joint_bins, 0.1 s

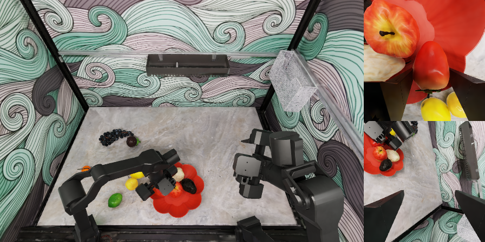R joints 16 51 94 -84 -5 -68, 164 -242 381, 70 29 -65, 71 -19 68, 86. L joints -53 104 73 -59 0 84, 198 46 57, 0 0 -100, -69 73 0, 52. Camera -128 -56 894, 65 0 -76, -1 -100 0

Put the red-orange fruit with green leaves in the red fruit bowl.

128 128 128 128 128 128 254 128 128 128 128 128 128 208
